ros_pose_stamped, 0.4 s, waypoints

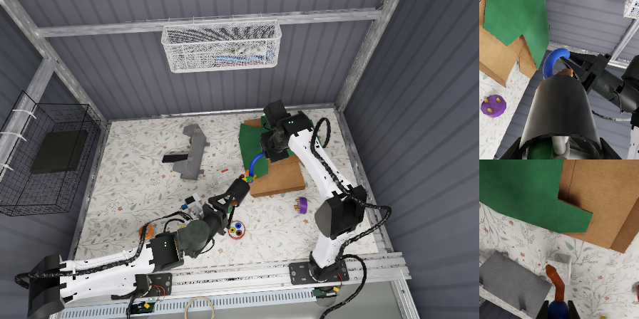R 376 -155 204, 25 22 -94, -91 -27 -31, 14. L 193 -22 246, 76 -62 -22, 28 1 96, 57. Camera -87 -37 962, 51 -2 -86, -7 -100 -1
right_pose: {position: {x: 0.3765, y: -0.1551, z: 0.2035}, orientation: {x: -0.795, y: 0.583, z: -0.038, w: 0.164}}
right_gripper: {position: 0.0144}
left_pose: {position: {x: 0.1925, y: -0.0215, z: 0.2462}, orientation: {x: 0.670, y: 0.399, z: 0.215, w: 0.588}}
left_gripper: {position: 0.0569}

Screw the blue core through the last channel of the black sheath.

right_pose: {position: {x: 0.3775, y: -0.1525, z: 0.1955}, orientation: {x: -0.796, y: 0.583, z: -0.036, w: 0.160}}
right_gripper: {position: 0.0000}
left_pose: {position: {x: 0.1916, y: -0.0164, z: 0.2381}, orientation: {x: 0.673, y: 0.403, z: 0.216, w: 0.582}}
left_gripper: {position: 0.0164}
